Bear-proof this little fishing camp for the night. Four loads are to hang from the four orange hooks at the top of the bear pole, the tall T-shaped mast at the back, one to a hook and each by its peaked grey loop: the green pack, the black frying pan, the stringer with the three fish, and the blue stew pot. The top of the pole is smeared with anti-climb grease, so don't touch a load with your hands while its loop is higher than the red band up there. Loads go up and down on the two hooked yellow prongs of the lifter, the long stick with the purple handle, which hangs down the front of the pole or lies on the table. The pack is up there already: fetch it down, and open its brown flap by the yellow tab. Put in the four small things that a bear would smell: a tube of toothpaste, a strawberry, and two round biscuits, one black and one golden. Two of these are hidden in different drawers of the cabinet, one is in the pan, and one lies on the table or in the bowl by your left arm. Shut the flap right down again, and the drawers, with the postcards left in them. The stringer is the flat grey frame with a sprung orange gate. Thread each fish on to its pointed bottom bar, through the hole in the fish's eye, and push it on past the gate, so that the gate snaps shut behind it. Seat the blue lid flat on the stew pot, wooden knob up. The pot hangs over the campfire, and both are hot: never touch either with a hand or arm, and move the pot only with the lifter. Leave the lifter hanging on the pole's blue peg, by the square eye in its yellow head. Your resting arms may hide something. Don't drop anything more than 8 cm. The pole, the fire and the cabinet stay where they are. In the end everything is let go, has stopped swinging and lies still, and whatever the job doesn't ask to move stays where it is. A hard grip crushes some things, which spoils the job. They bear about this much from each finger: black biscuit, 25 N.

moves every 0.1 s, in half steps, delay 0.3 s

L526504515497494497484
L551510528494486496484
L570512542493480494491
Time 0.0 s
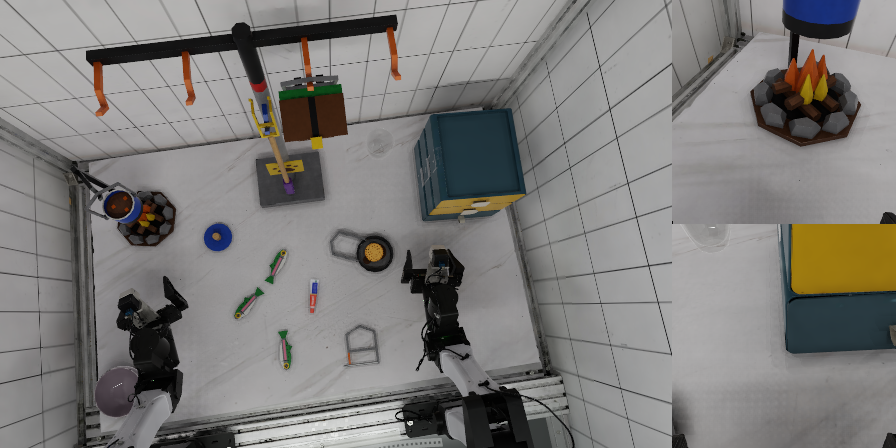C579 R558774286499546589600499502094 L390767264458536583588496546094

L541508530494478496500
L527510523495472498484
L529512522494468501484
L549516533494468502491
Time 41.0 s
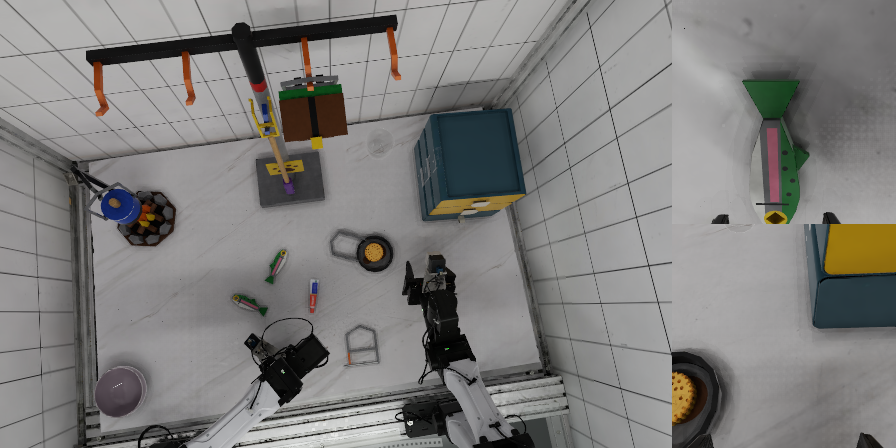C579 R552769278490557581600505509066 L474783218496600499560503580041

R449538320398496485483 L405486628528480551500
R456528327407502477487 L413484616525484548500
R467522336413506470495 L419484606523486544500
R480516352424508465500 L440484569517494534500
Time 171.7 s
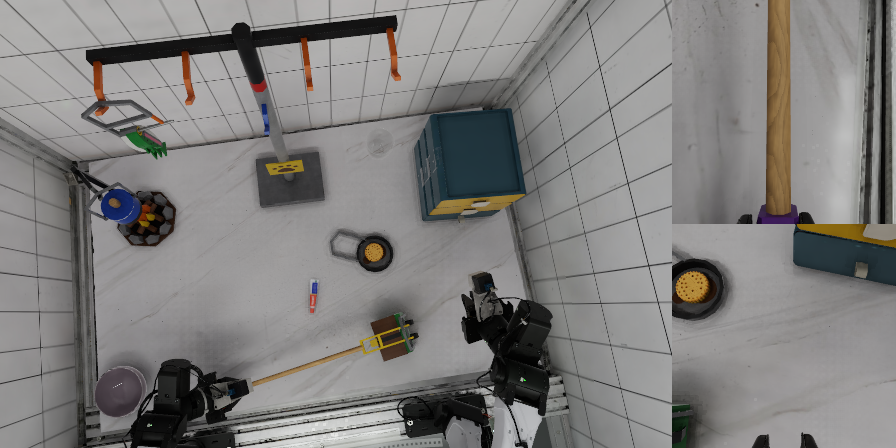C579 R572745258479577560595501531016 L451775207568572516531492405020

L497512534513496514490
L496518530513496514490
L492518527512496512490
L491524524510496513490
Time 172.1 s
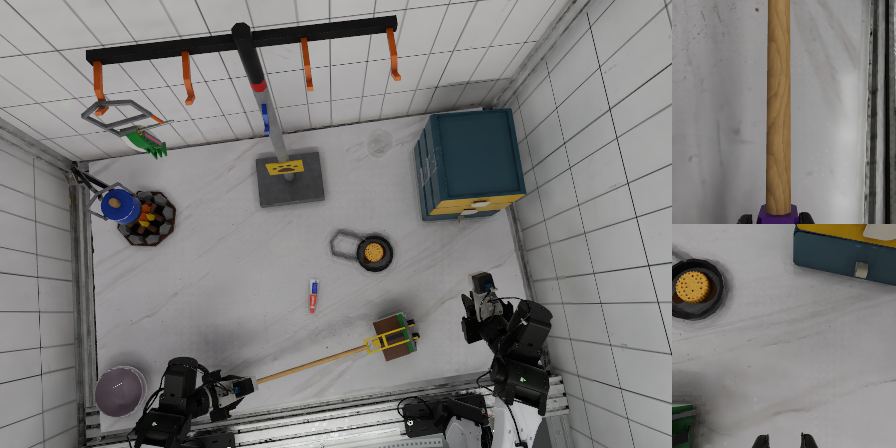C579 R572745258479577560595501531016 L453775209567573516530493405020

L489526520508496514490
L488526518506496513490
L487524516506494513490
L487524514506494513490
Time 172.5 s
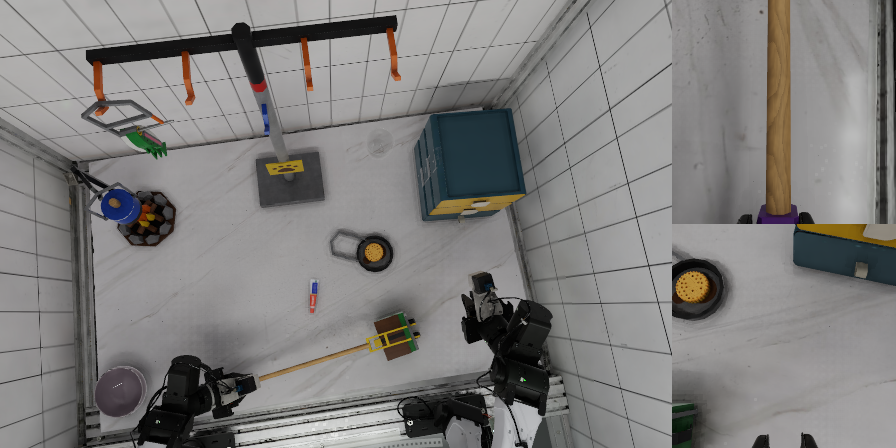C579 R572745258479577560595501531016 L453776210567572517530495405020

L487520514506494513490
L487516514506496515490
L487514516506496515490
L487512516506496515490
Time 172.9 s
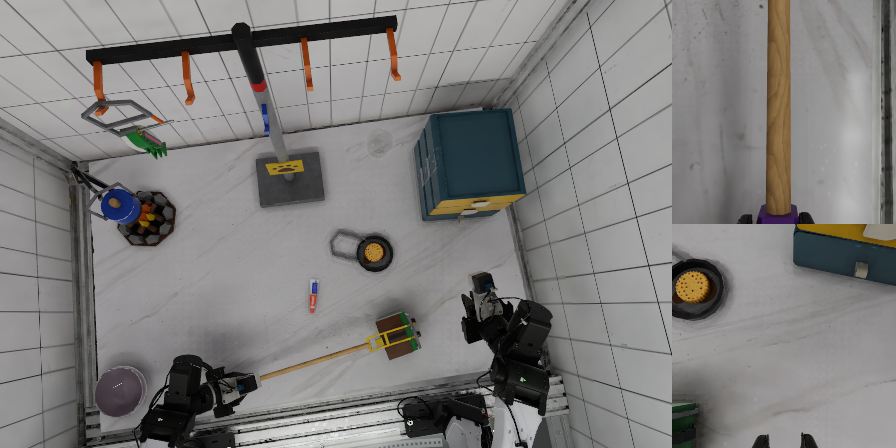C579 R572745258479577560595501531016 L454778210567572517530495405020

L487512516506496515490
L487512516506496515490
L487512514506496513490
L486510513505496511490
L489506509503496507490
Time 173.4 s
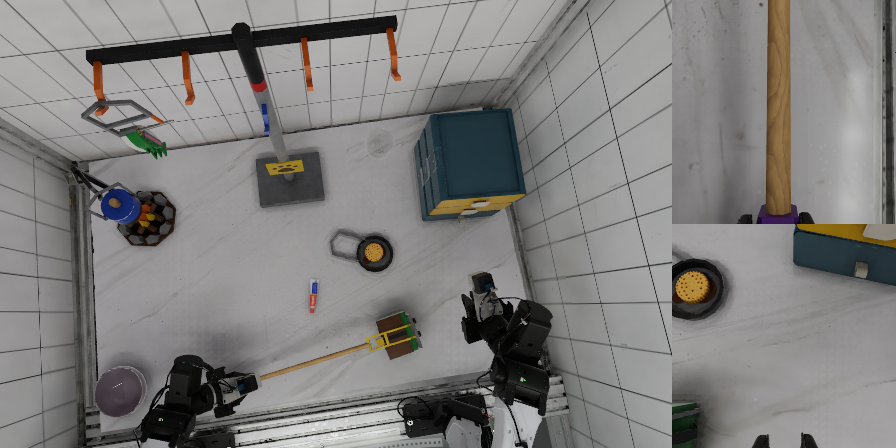C579 R572745258479577560595501531016 L454778210566573517530495405020

L492504506502496506490
L494502502
L498502501
hold
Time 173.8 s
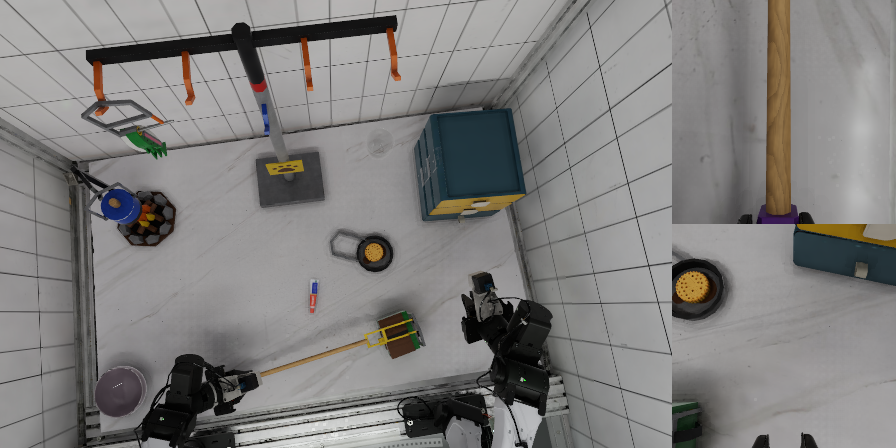C579 R572745258479577560595501531016 L452780212563575520531499405020

hold
hold
hold
hold
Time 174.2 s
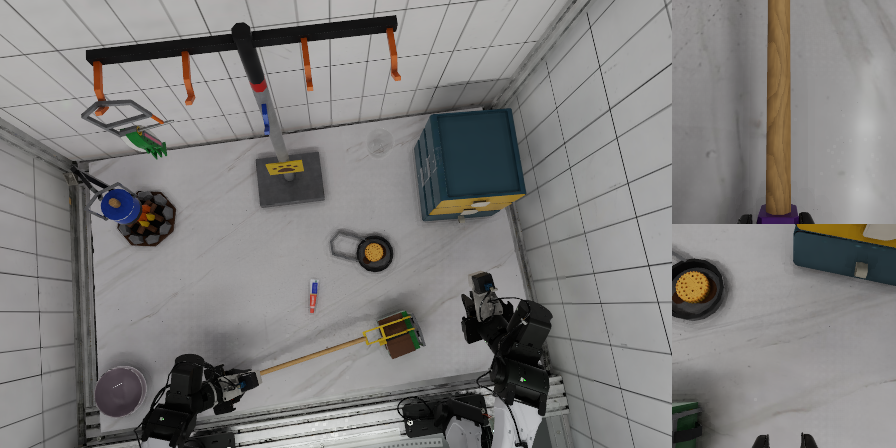C579 R572745258479577560595501531016 L452780212562576521532500405020

hold
hold
hold
L503498492497500499490
L503500486496498500490
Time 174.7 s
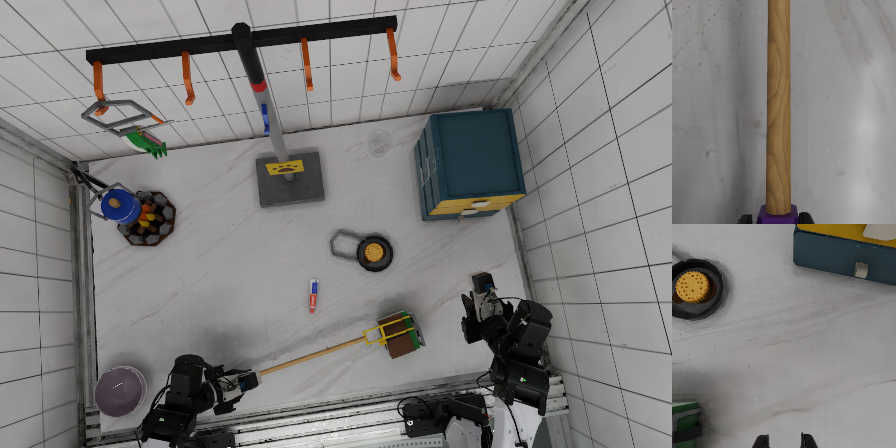C579 R572745258479577560595501531016 L452780212562576521533500405020

L507498480497500499490
L507500475498502501490
L506502478498506501490
L502504484499506503490
L493506488
L486506488
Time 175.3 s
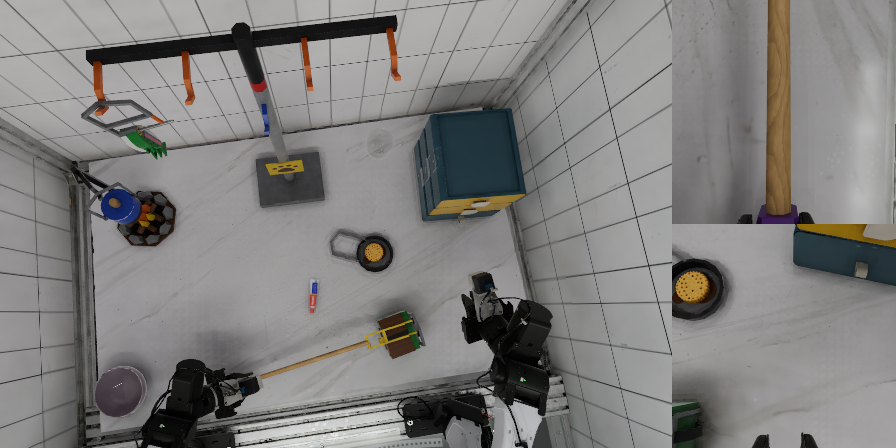C579 R572745258479577560595501531016 L453779210563575522532501405020

L480506489
L478506490
L480504489
L484502487498508496490
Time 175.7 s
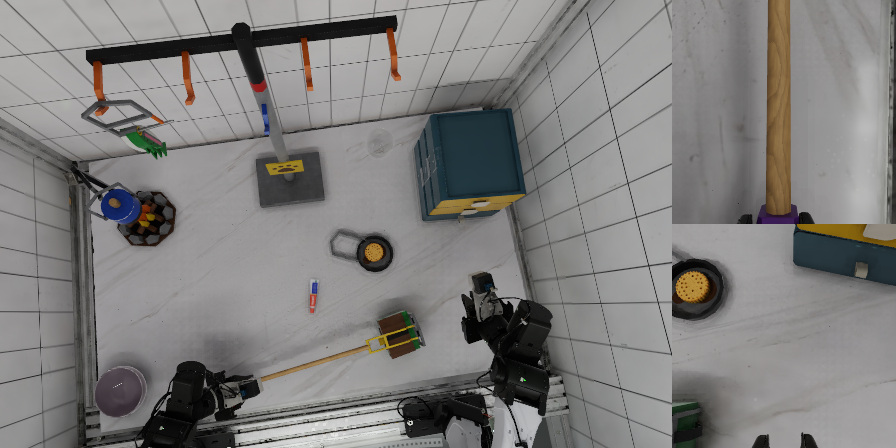C579 R572745258479577560595501531016 L452779209563575521531501405020

L486502487497506497490
L488502488494502496490
L493500488494502496490
L498498490494502496490
